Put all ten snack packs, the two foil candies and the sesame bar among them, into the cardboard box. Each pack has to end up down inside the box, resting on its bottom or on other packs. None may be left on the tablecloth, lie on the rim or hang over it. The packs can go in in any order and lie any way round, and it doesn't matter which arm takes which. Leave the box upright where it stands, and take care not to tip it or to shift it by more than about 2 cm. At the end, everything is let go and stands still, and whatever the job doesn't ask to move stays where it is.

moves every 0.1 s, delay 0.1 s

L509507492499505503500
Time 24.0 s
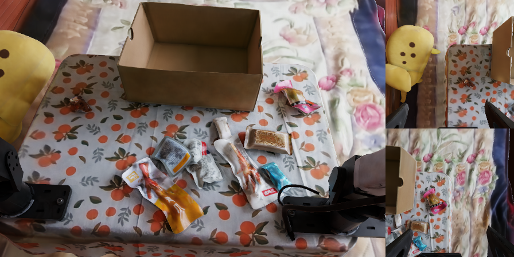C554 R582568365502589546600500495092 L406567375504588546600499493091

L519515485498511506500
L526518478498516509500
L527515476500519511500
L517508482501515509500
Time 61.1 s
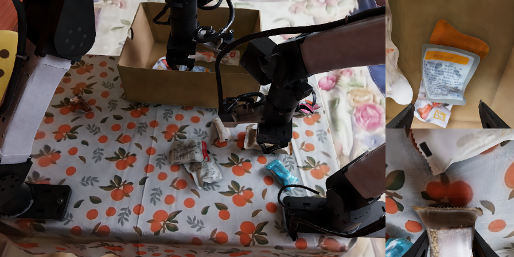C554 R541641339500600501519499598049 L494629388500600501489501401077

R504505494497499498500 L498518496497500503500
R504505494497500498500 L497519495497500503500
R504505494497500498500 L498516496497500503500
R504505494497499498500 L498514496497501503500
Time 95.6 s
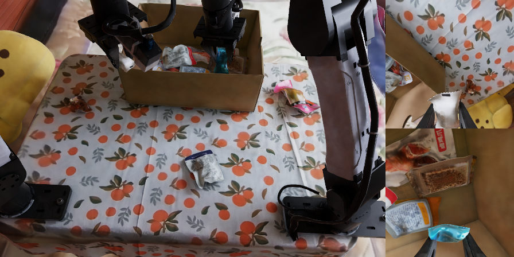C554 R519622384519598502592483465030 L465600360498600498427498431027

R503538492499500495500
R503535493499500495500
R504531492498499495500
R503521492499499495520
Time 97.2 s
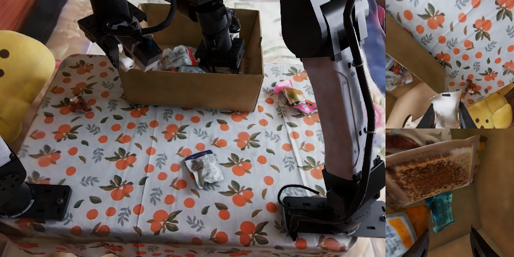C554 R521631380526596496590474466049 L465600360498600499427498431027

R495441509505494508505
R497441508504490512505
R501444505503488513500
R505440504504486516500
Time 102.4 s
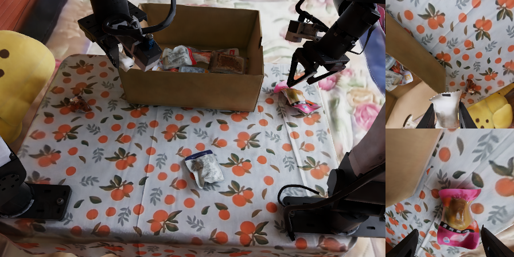C554 R563627372463593494581536546077 L465600360498600499427498431027

hold
R502503499503497501505 L503501514501496500500
R504507498505494503505 L507501529501492500500
R503509496505493503500 L506503529501491500500
R499513491503492505500 L504506532500488501500
R496515491503491505500 L505503536501486501500
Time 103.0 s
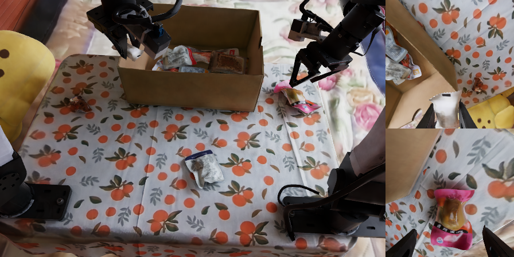C554 R565628373462593498579533551081 L469600367500600501432501427027

R495514492503491506500 L506503539502485501500
R493516492502493505500 L505505539502483501500
R491519492502494504500 L505505539502482500500
R490519491500496504500 L503504534502483500500
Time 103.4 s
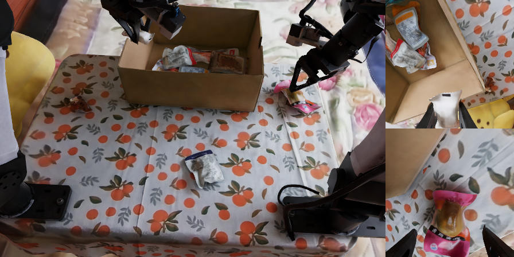C554 R565631373460591501574532559081 L473599380501600504443504418027

R489518490498497503500 L503508534502483500500
R489517492497498503500 L505510537503482499500
R490516491496498502500 L503512532502484499500
R490517490496499502500 L502519531502483499500
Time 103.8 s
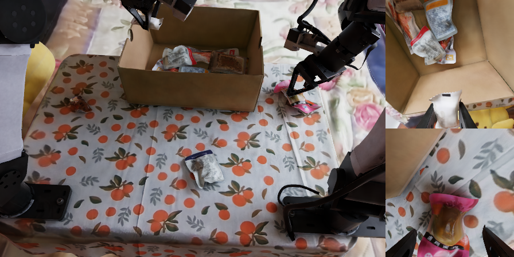C554 R564634373459591503573531561081 L476600392503600509457509410027

R489519490495499502500 L503524532503482498500
R488518489494499502500 L503523529503484498500
R489516489494499503500 L500531522500484500500
R489517489494499503500 L499537520498484501500
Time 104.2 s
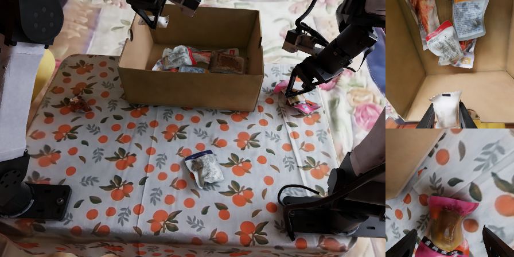C554 R563635373459591504573530562081 L478606401504599513472513405027

R490518489494499502500 L499541518497484502500
R490517489493499502495 L497548512496487503500
R490516488493500502495 L496549508497489502500
R491515488493500502493 L494544501496492503500
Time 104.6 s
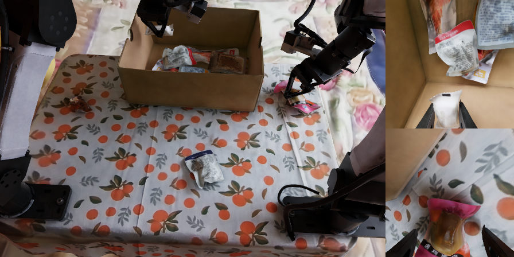C554 R563636373459591504572530562078 L480617407503599513485514402027

R492514488493500502493 L491545497495494504500
R492514489494499502493 L491544497496496503500
R492514489494499502493 L491542496496498504500
R494512491495500502493 L490537495496498504500
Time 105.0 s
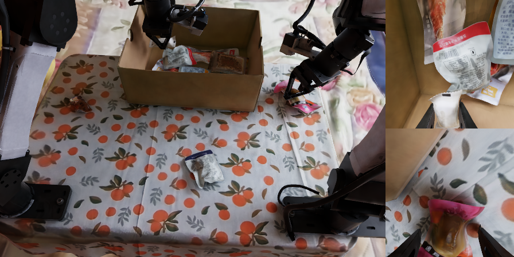C554 R562637372458591503572532562069 L480628408503599513489513401027

R496509493496500501493 L491527496497498503519
R497508493496500500493 L491521495496499503519
R497508493496500500493 L491517495496499503510
R498508493496499500493 L491515496497499503500
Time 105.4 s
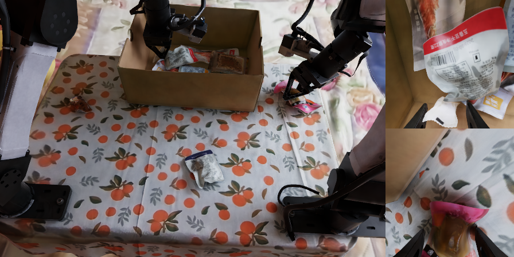C554 R561638372457590503572533561060 L480632407503599513489513401045

R498507493496499500493 L491515496497499503500
R498507493496499500493 L491515496497499503500
R499507493496499500495 L493512497498499503500
R499507493497499500495 L496509498
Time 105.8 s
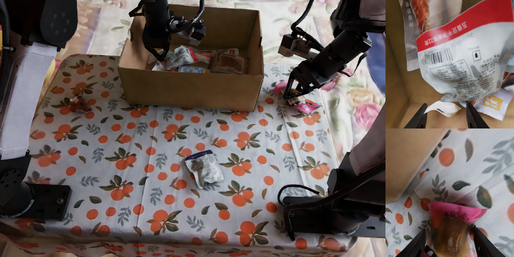C554 R561638372457590502572533561057 L479634407502599511490511401045

R499507494497499500507 L497507498
R499507493496499500500 L498506499
R499507493496499500500 L498490499
R499507493497499500500 L499475498
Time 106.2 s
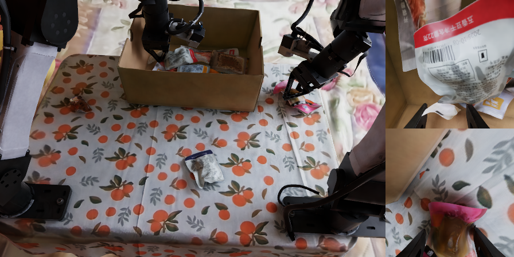C554 R561638372457590502572533561057 L478635407500599511490511401045

R499507494497499500500 L501459501
R499507493496499500500 L505447507504501496500
R499507493496499500500 L506442509506501495500
R499507493497499500500 L502443504507504495500
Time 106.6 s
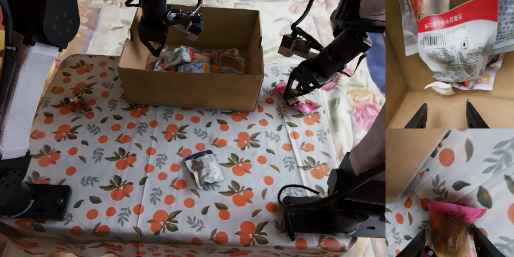C554 R561638372457590502572533561057 L477626405497600507490506401045

R499507494497499500500 L499444501508507495500
R499507492496499500500 L495442495509510495500
R499507493496499500500 L489435490508512495500
R499507493496499500500 L482432482506513496500
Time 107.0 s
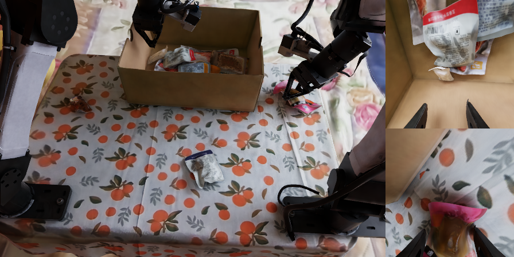C554 R561638372456590502572533561057 L475618404497600507486506401045

R499507493497499499500 L478440478503513497500
R501504494497499499500 L476458474501514498500
R502501493496499500500 L474471469500514498500
R503498494497499499500 L472477466499515498500
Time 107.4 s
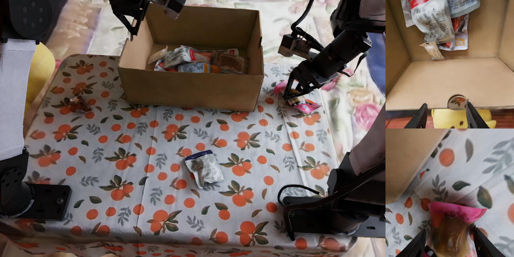C554 R561638372456590502572533561057 L466607397496600505476504403045

R504498495 L484475478502512496500
R508492498 L485476479503512495500
R512484500 L482479475503513495500
R515478504 L475480468502514495500
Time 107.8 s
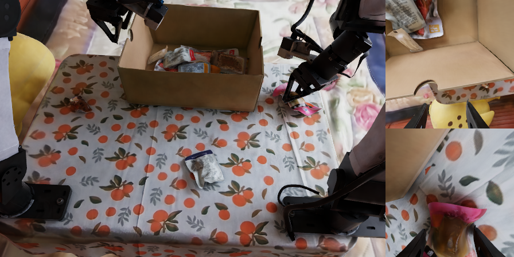C554 R560638369455589497571538559057 L457607389494600500467498406045

R514479513506499498500 L484478479504512494500
R516468517510497498500 L485479479504512494500
R518456516511494498500 L483484475503513495500
R519446518513491498500 L476486469502514495500
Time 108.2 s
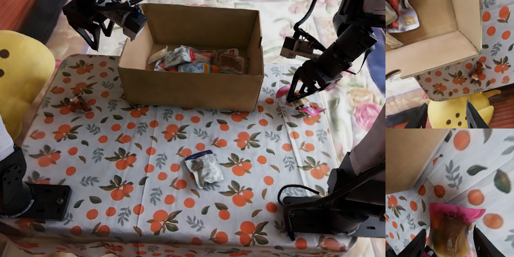C554 R561634367454589491570541559057 L448606381494600498459496409045

R517456519515492497500 L485483479504512495500
R511455519517490497500 L487489481504512495500
R506452514516488498500 L485499478503513495500
R504445516517486498500 L479504473502513495500
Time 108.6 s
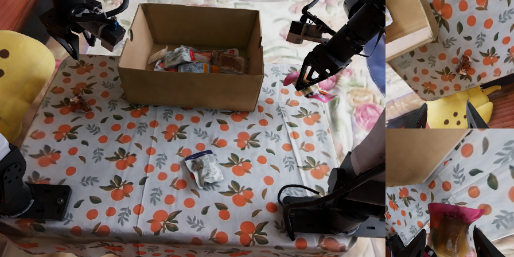C554 R563624368454588491564540565057 L440607373495600497451495413045

R497444517519484498500 L484510477503513495500
R490447517519483498500 L490517483503513495500
R485451514518483498500 L494521486502513496500
R490460512516488498500 L497512490502510496500
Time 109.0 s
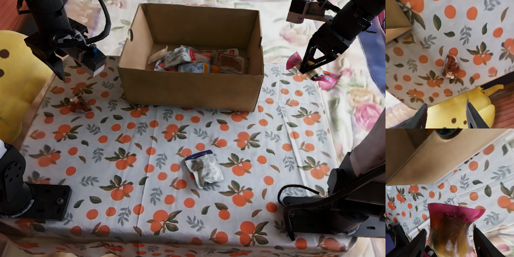C554 R561612371455589492554534577057 L433616366495600496444494418045

R490464511515490499500 L501508495503507496500
R489466509513492499500 L504506499505505495500
R487467509513492499500 L504507499504504495500
R489469509512493499500 L504504499503503496500
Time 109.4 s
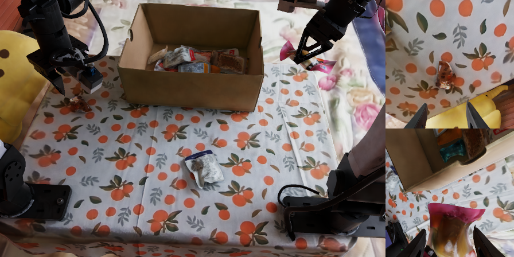C554 R556607373456590493546529584057 L431623364495600495440493421045

R492470508511494499500 L505501500504503496500
R494472507511495500500 L505500501504503496500
R495474507510496500500 L505499500503503496500
R495475506510496500500 L505499501503502496500
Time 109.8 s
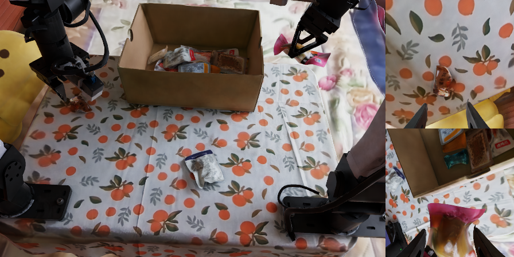C554 R553604374457590493541527587057 L431627364495600495439494421045

R494474507510496500500 L505499501503502496500
R494475506510496500500 L505500501503502496500
R497477506509497500500 L505498501503502496500
R500479505509498500500 L505495501502502496500
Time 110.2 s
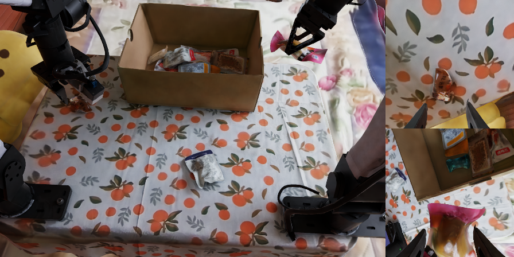C554 R550602374457590493538525589057 L431630364496600496439494421045

R501480505508499500500 L506493502502502496500
R501480505508499500500 L506492503502502496500
R501480506508499500500 L506492503503502497500
R501480505508499500500 L506492503503502497500
R501484504507499500500 L505493503503502497500
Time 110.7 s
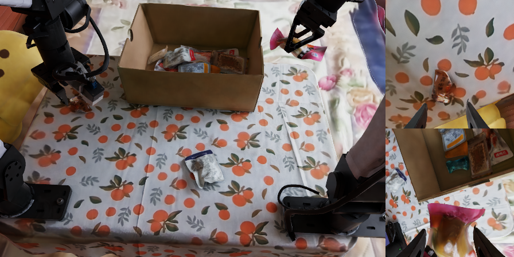C554 R550601375457590495538523589057 L431630363496600496439494421045

R501488501505499500500 L505493503503502497500
R501493501503499500500 L504493503503502498500
R501497500 L502494503
L501496503
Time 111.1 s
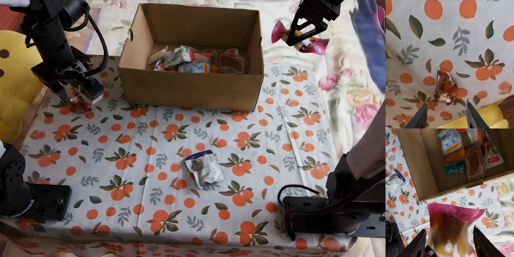C554 R550597376457590499537519591057 L432629363499600497438497422045

L501497502
L501498502
L501498502
L500498502
L500499502
hold
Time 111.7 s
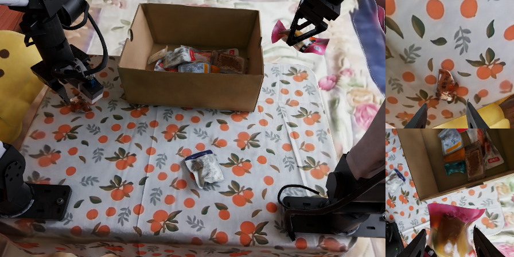C554 R550597376457590499537519591057 L432628364499600498437498422045

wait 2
R486498504502498498500 L499509502
R472496508503496497500 L498517503
R472497507502496497500 L497519500
R469499510501497495500 L495525491494500502500
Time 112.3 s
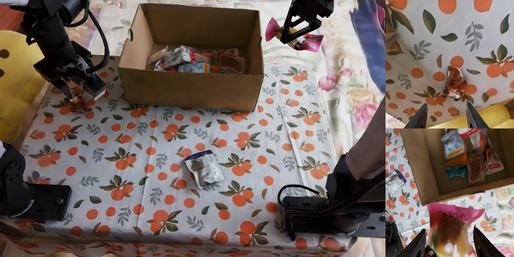C554 R545595376458591499533516593057 L433628367501600504437503422045

R468502513501497494500 L494531488493500502500
R465505513500496493500 L494532488493500502500
R464508513499496492500 L493529487493500502500
R464508514500495491500 L493527487493500502500
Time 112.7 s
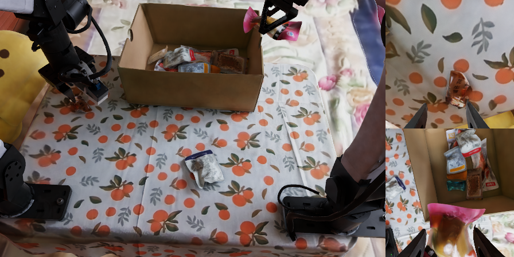C554 R534591379462592501526509596057 L433633368501600504437504423045

R466508513500496492500 L494525486493500502500
R465512513500495491500 L494524486493500502500
R464516514499495491500 L494522486493499502500
R467519513499496491500 L494521486493499502500
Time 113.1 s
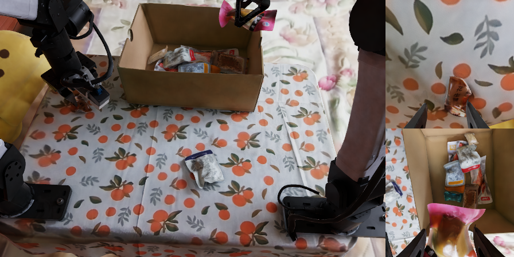C554 R521590383468595502518504598057 L433637368501600504437504423045

R479534509499496491500 L494520486493499502500
R490545507500496491500 L494520486493499502500
R496550504499496491500 L494520486493499502500
R500555498497497492500 L494519486493499502495
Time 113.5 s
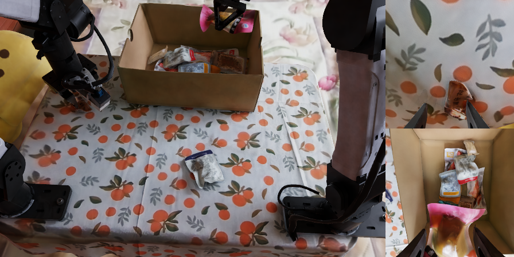C554 R514597387472596503512500599057 L433638368501600504437503423045

R501555497497498494500 L494519486493499502495
R503551494497499495500 L494519485493499502494
R503547493497499496500 L494518485493499502494
R502546493498499497500 L494518485493499502494
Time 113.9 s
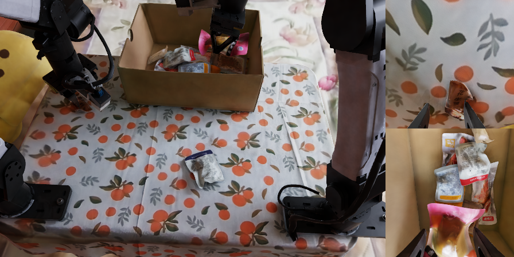C554 R513612387476597502511501599057 L433638369501600504437504423038

R502540493498499497500 L494518485493499502494
R502538492498499497500 L494517486493499502494
R502538493498499497500 L495517486493500502494
R502537492498499497500 L495517486493500502494
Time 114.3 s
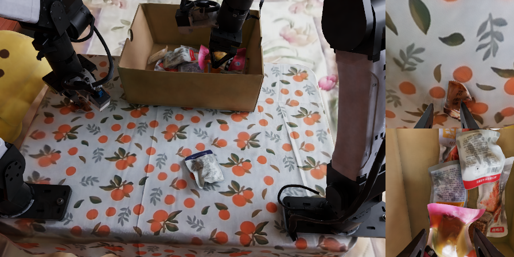C554 R513623388476597502511500599057 L433638368501600504437503423029

R502534492497499497500 L495517486494500502494
R502527492497499497520 L495516486494500502494
R502522492496499497520 L495516486494500502494
R503520491496499496511 L496516487494500502494
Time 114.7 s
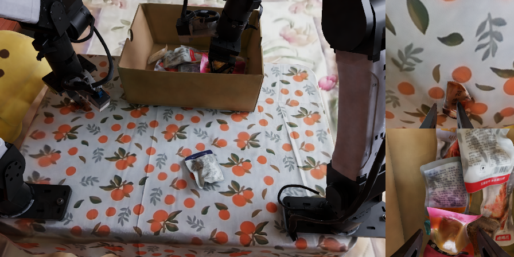C554 R513628388475597504511499599071 L433638368500600504437503423020

R502519491496499496500 L496516487494500502494
R502519491496499496500 L495516486493500502494
R502519491496499496500 L495516486493500502494
R502517493497499497500 L495515486493500502495
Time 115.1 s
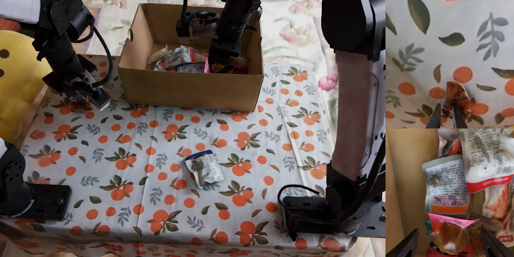C554 R513629387476597503510500599076 L433639368501600504437503423011

R502513496497500498500 L495515486493500502495
R502508498 L495515486493500502495
R501503500 L495515486493500502500
L495515486494500502500
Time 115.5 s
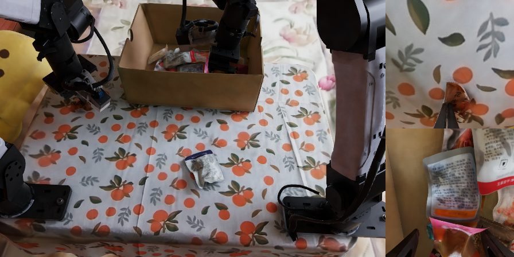C554 R514632385478598500510502599076 L433639368501600504437503423000

L495514486494500502500
L495514486494500502500
L495514486493500502500
L495514486493500502500
R500485500 L495514486493500502500
R500471500 L495514486493500502500
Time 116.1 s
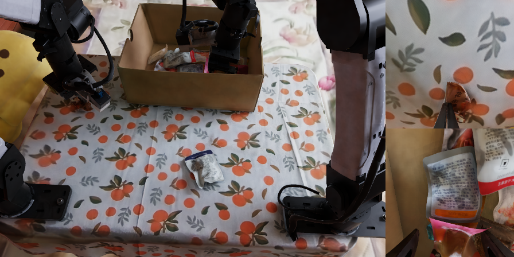C554 R514632385479598499510503599076 L433639368501600504437503423000

R498456503 L495514486493500502500
R494446509505502503500 L495514486493500502500
R494441509506503503500 L495514486493500502500
R494452508506503503500 L495514486493500502500
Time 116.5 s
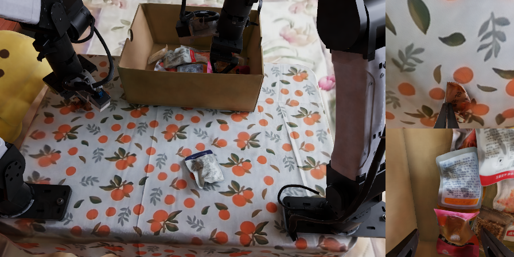C554 R515624383481598494510508599076 L433639368501600504437503423000

R494451503506507503500 L495514486493500502500
R495448495503511501500 L495514486493500502500
R494439492503515501500 L495514486493500502500
R493448498506512503500 L495514486493500502500
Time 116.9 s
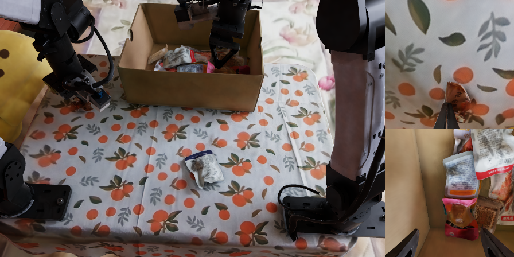C554 R515614382483598492516510598076 L433639368501600504437503423000

R494455489506514503500 L495511486494500502500
R496459476503517501500 L495507486493500502500
R496459469502518500500 L495505486493500502500
R496469463501520500500 L496496488494500502500
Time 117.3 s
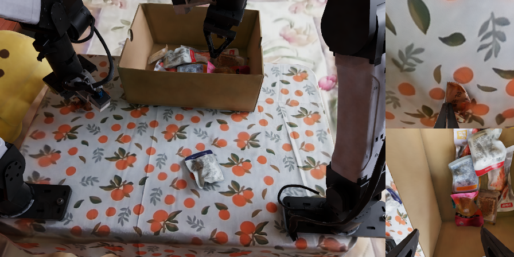C554 R513604377483598495528509596076 L433639368501600504437503423000

R498482459500522500500 L496487489495500501500
R500490460498521499500 L498482494
R499495462499522499500 L502470504501498500500
R499499463500523499500 L505461508503496499500
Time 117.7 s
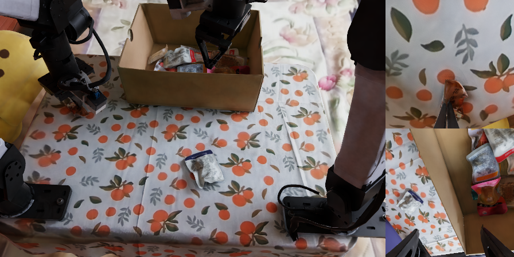C554 R511601363485599495543511590076 L432636364498600496437495423000

R499500466500522499500 L506462510504495499500
R499503467500523499500 L509462510504492499500
R499507467500524499500 L512462509503489499500
R500508469500522499500 L514465509503489499500
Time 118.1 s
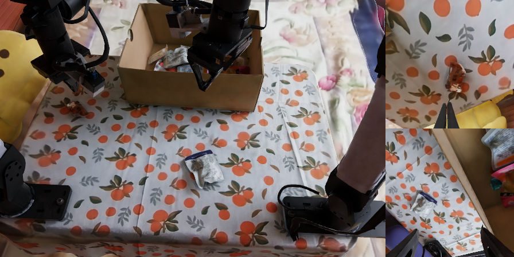C554 R510605351488599494559512580076 L433625366498600496441496420000

R500510470500522499500 L517466510503488499500
R500513471500523499500 L520467510502488500500
R500513472500522499500 L520471511501488500500
R500515472500522499500 L522477512500487500500
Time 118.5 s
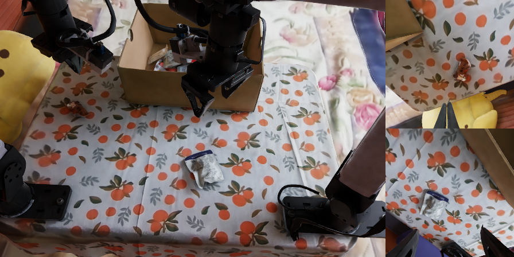C554 R509612340491599494572511568076 L438613369499600499448499414000

R499517472501523500500 L523481512499487500500
R499518473501522500500 L524482512499488500500
R501509482501518500500 L517488508499490500500
R500506486501516500505 L516492507499491500500
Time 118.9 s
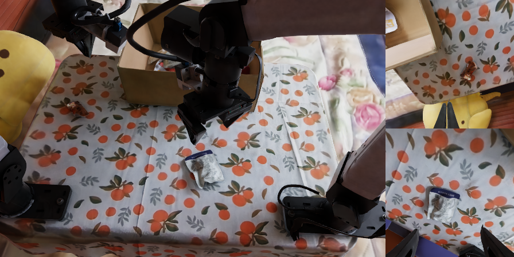C554 R509622329494600493584509553076 L445605373499600500458500409000

R499505488502513501505 L515493505499493500500
R499506487502512501500 L516494506499494500500
R499504490502510501500 L514495505499495500500
R499501493503509502500 L512496504499495501500
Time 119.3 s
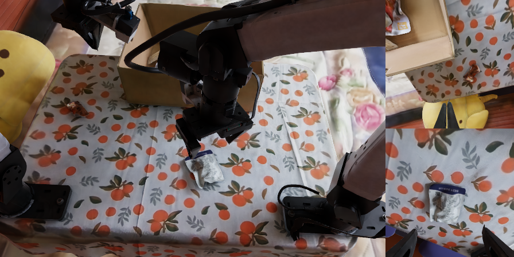C554 R508626325495600493589508545080 L449603375500600500463500407000

R499499495503508502500 L510497502498496501500
R499499495503507502500 L509498502498496501500
R498498496503506502500 L508498503499497500500
R498498496503506502500 L508498502499497500500
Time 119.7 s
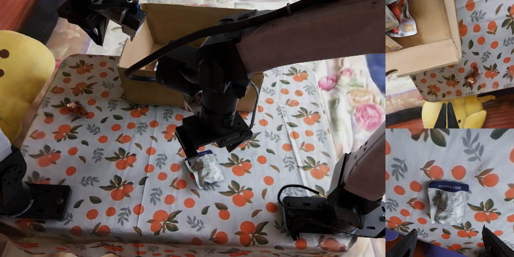C554 R508628322495600493591507540080 L451601376499600500466499406000

R498498497503506502500 L509498502
R499497498503505502500 L508500501
R499495500503504502500 L506501500
R499494502503503503500 L504501499
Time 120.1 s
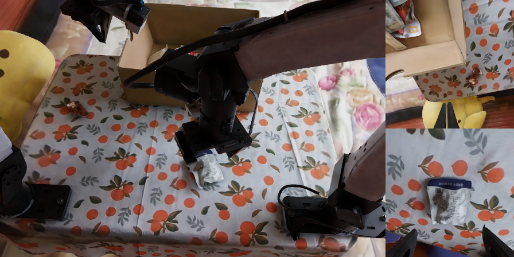C554 R508630320496600493593506537080 L452601377500600500467500406000

R498494503503502503500 L504501499
R499493502503502503500 L504501499
R498493503503502503500 L504501499
R499494502502501502500 L503501499
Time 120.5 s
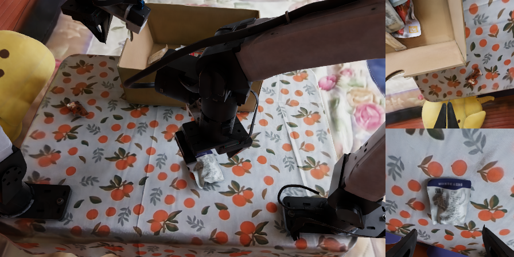C554 R508629321494600494593507536080 L453601377499600499467499405000

R499497501 L502501499
hold
hold
hold
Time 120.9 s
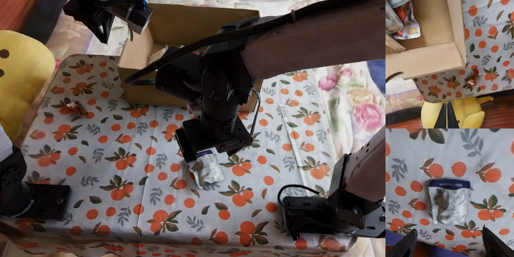C554 R508628321494600495593507536080 L453601377499600499468499405000

hold
R498508500500501501500 L498503499500501500506
R497518500500502500500 L496506497500501500506
R500525498 L493508495500502501507
R503530497499502497500 L491511493499503501506
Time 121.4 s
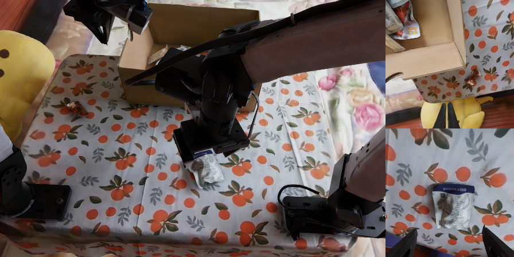C554 R506630322490599497593510535080 L453602377499600498468498405002

R504529497498502496500 L489509493500504500506
R505526497498501496500 L488507493501504500500
R504521497498501496500 L488504492502505499505
R504519497498500496500 L487503492502505499500
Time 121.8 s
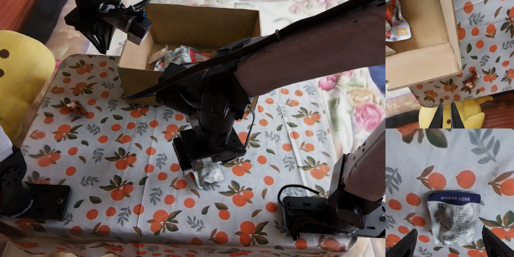C554 R506637321490599497594510533080 L452606375498600496465495406008

R504517497499500497500 L486503493502504499505
R505515498499500497500 L487505493502504499500
R505512498498500496495 L487505493502504499505
R505510498498500496495 L487505493502505500500
